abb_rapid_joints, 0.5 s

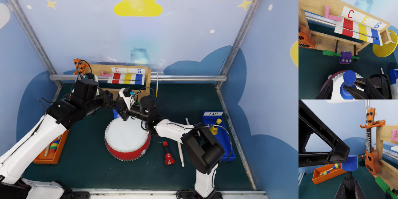R joints 40 105 64 41 -29 10, 358 100 266, 36 93 1, 92 -35 -18, 16. L joints -31 78 83 -41 -13 -36, 355 126 321, 78 -22 -58, 0 -93 36, 52. Camera -130 -60 893, 64 -1 -77, 0 -100 1
T_ROB_R: MoveAbsJ [40.3,105.1,64.0,41.2,-29.5,10.4], vmax, fine, tool0;
T_ROB_R: g_MoveTo 15.6;
T_ROB_L: MoveAbsJ [-31.1,78.4,82.7,-41.4,-12.6,-35.9], vmax, fine, tool0;
T_ROB_L: g_MoveTo 51.7;

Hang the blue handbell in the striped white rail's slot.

T_ROB_R: MoveAbsJ [40.4,105.1,63.7,40.9,-29.2,10.6], vmax, fine, tool0;
T_ROB_R: g_MoveTo 0.0;
T_ROB_L: MoveAbsJ [-30.4,80.7,82.0,-38.7,-11.7,-34.3], vmax, fine, tool0;
T_ROB_L: g_MoveTo 51.6;
